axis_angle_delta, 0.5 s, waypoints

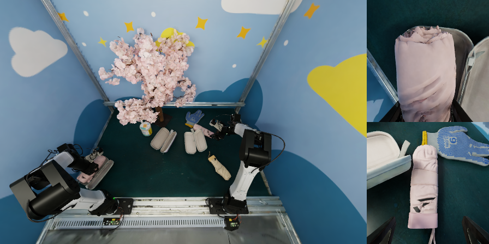R 458 -294 65, 43 57 -70, 86 -48 14, 90. L 197 491 41, 16 10 -98, -40 -90 -16, 54. Camera -52 -54 803, 63 -2 -78, -1 -100 2

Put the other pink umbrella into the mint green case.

right gripper: 9.0
left position: -0.3 0.1 -0.3; rotation: -0.56 0.83 0.05 1.4; gripper: 6.2
